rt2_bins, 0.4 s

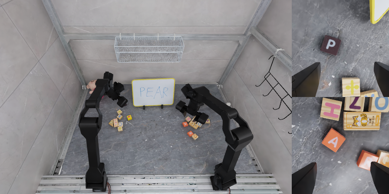R 339 -201 108, 3 -7 -100, -65 -76 4, 52. L 488 243 104, 28 -32 -91, -71 -70 3, 52. Camera -125 79 864, 64 -1 -76, -1 -100 1

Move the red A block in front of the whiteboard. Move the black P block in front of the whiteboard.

0 130 129 113 130 132 89 99 138 127 113 127 128 107 100
